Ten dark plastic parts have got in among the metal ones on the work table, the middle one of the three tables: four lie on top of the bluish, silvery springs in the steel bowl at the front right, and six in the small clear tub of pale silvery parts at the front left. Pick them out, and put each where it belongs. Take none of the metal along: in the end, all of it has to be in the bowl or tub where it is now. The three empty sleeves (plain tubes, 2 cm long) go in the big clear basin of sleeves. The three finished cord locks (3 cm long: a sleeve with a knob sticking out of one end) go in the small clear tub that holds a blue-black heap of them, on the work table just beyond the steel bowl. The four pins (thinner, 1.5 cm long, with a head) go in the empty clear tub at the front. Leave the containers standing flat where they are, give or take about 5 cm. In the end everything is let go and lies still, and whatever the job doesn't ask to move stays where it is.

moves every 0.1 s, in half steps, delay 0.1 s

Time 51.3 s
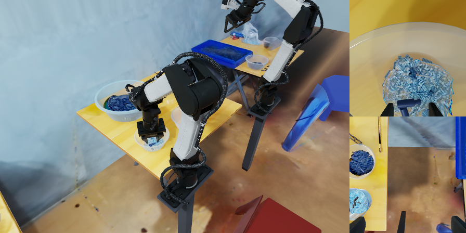C538 R570591536464587534567499574094 L478665415497599514598500522038

L494494501
L497494502
L499494503
L499494503
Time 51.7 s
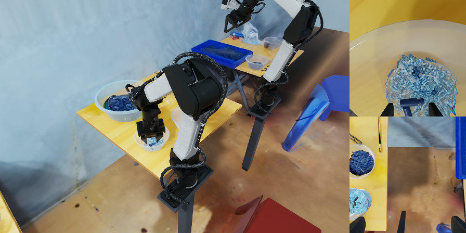C538 R570591536464587534567499574094 L477664414495599514597502522038

L499496503
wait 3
L500504500499498498500
L499508498497498495500
L500516496494498494500
L502522492491498491500
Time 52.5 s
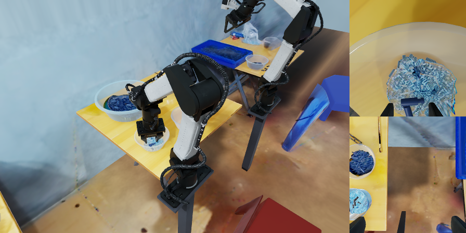C538 R570591536464587534567499574094 L477664414495599514597502522038

L505526493491498491500
L505524493491498491500
L503518496492498493500
L503514496494498494500
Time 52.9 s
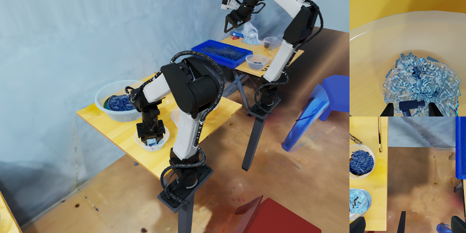C538 R570591536464587534567499574094 L477666413497599511597500523038

L501510497495498496500
L499506498
L499506498
L499506498
L500506500
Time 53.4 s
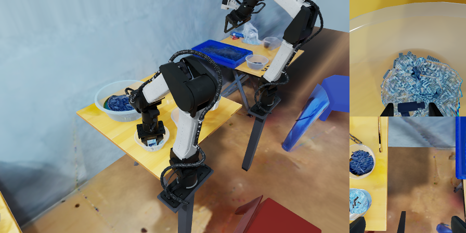C538 R570591536464587534567499574094 L478667413498600509597500523038

L500504500
L500504500
L500504500
hold
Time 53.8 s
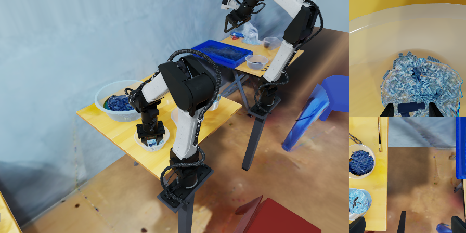C538 R570591536464587534567499574094 L478667413499600508597499523038

hold
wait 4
L500504500500500500462
L500504500500500500462
L496504497499500503475
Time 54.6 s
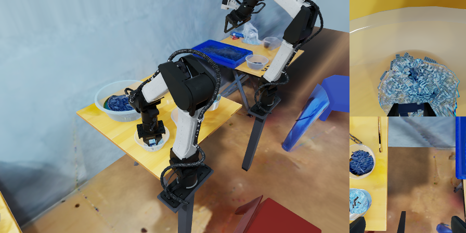C538 R570591536464587534567499574094 L478667413501600509597497523026

L496504497499500503475
L496504497499500503475
L494492501503500505490
L490482506508500510490
L490464506510500510490
L489446509510500510490
L496430505508500507490
L502422503
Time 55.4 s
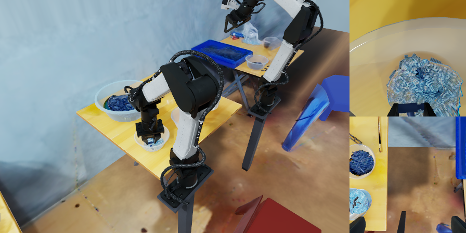C538 R570591536464587534567499574094 L476665414496599512597501523026

L510432497501502497490
L518450488497502495490
L521468484496502493490
L519476485496502493490
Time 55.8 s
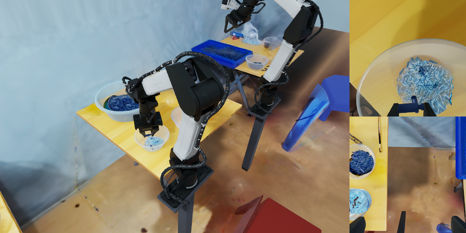C538 R570591536464587534567499574094 L475658416494599514597503524026

L516476491
L513476495
L511478496
L511478496
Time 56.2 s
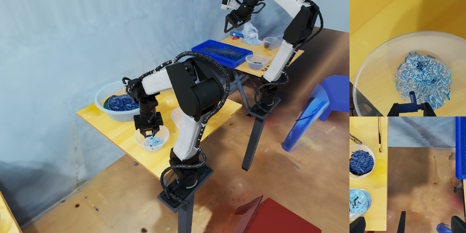C538 R570591536464587534567499574094 L475657415495599512597502524026

L510480497
L508486498
L508494498
L506500499
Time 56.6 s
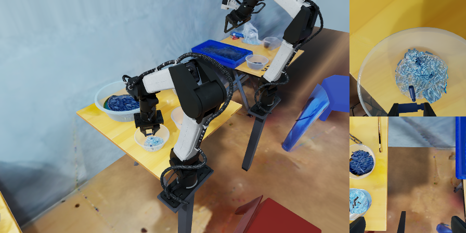C538 R570591536464587534567499574094 L476655414495599512597502524026

L504500503
L502500503
L502500503
hold
hold
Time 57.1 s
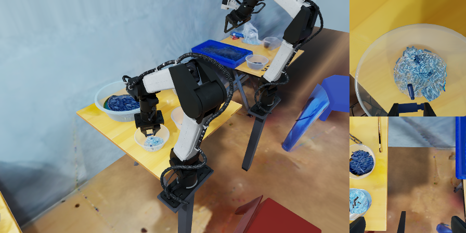C538 R570591536464587534567499574094 L476655414496599512597501523026

hold
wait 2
L506490519
L512478537
L526462579503504501490
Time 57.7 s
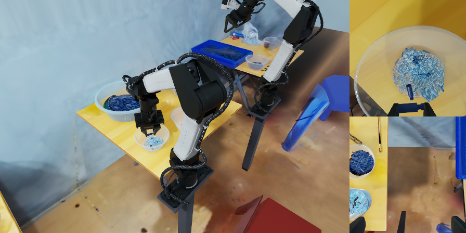C538 R570591536464587534567499574094 L477654415496599513597501522026

L538456609502504499490
L550468635502510495490
L555478643503514494490
L556490650509520495490
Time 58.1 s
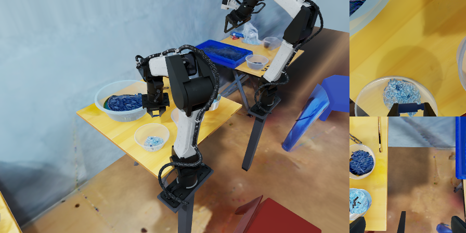C538 R570591536464587534567499574094 L483645436497598520599501512026

L559498655513526495490
L561506663519532496490
L559510675524536498490
L559518683528538501490
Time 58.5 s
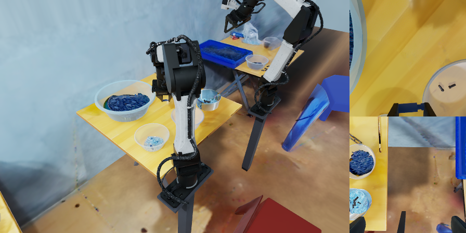C538 R570591536464587534567499574094 L493642459503597526600498496026

L559522687531538501490
L560532689527534503490
L562540690524528502490
L560554682518520504490
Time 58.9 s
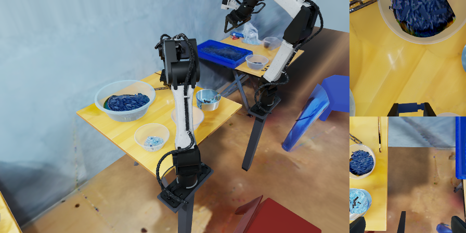C538 R570591536464587534567499574094 L501644483508593535598500480026

L559568667513512502490
L546580628505506502490
L534588589
L519586542491498500490
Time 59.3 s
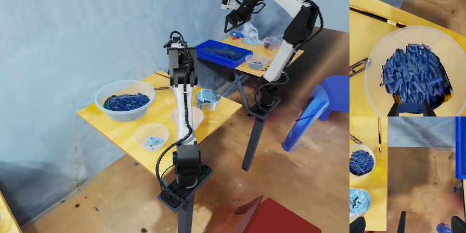C538 R570591536464587534567499574094 L511651514511589545595504469026

L508578518491496500490
L505560504491494500490
L504548503494494501490
L504546503494496501514
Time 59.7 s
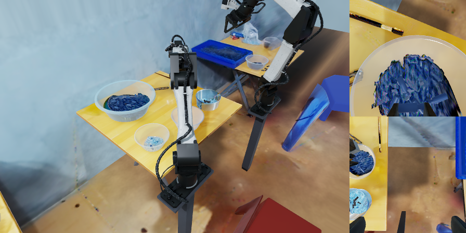C538 R570591536464587534567499574094 L512656517511589544595503469026

L504546503494496501508
L504546503495496503507
L504546503495496503500
L502540503497496502500
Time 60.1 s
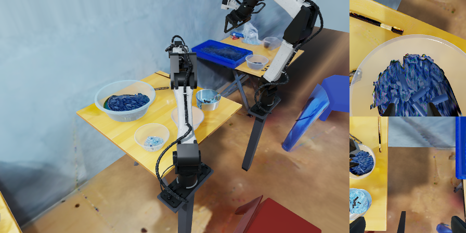C538 R570591536464587534567499574094 L512657517511590543595503470035

L500528504
L498512505
L496502505
hold
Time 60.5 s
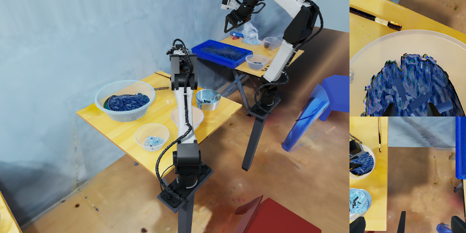C538 R570591536464587534567499574094 L513661517510590542596503471035

hold
hold
hold
hold
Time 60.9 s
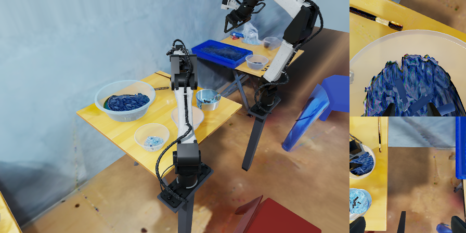C538 R570591536464587534567499574094 L513662517510590542596503471035

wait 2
L499478498
L498458497
L493416479497498499500
L487376461496494500500
L472356422493486499500
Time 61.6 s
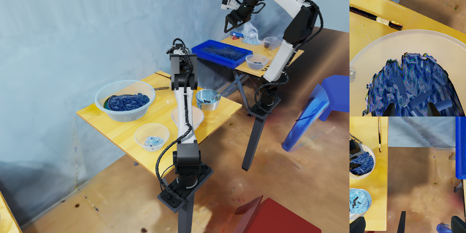C538 R570591536464587534567499574094 L513660517510591541596503471035

L458340384490476499500
L447350351487466501485
L433378336485458502485
L428430325479450503491
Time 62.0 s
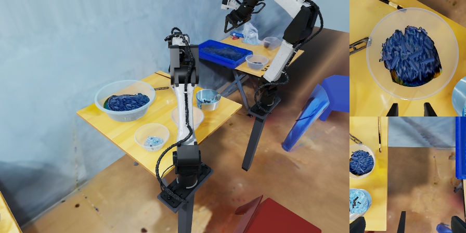C538 R570591536464587534567499574094 L509641501507593537598501480024

L429466320474444503500
L430484321473442506500
L431488323477440508500
L432494325481440511500
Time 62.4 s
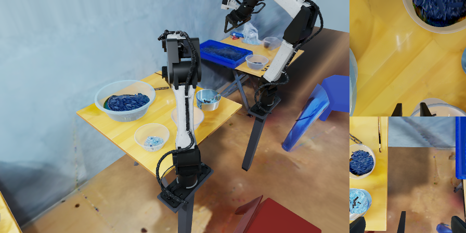C538 R570591536464587534567499574094 L499639475497597524600502505020

L433500327484442513500
L433510331489448513500
L433520336492452514500
L434530345496462514500
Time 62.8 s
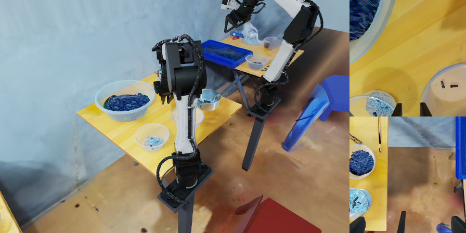C538 R570591536464587534567499574094 L490643447488599511595508531020

L435538355500472512500
L440550373503484510500
L447558388507494508500
L459558422508504510500
